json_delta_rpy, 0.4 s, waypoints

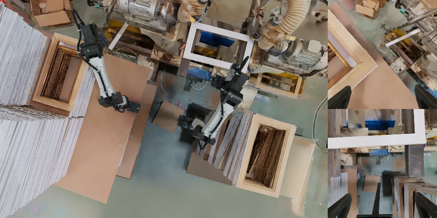R 282 -293 325, 47 -1 -88, -1 -100 1, 94. L 283 457 315, 34 41 -85, 74 -67 -2, 94. Camera 5 10 1349, 3 -2 -100, 28 -96 3

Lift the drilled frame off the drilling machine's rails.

{"left": {"position": {"x": -10.3, "y": 112.8, "z": -0.6}, "rotation": {"roll": 3.0, "pitch": -9.6, "yaw": 32.3}}}
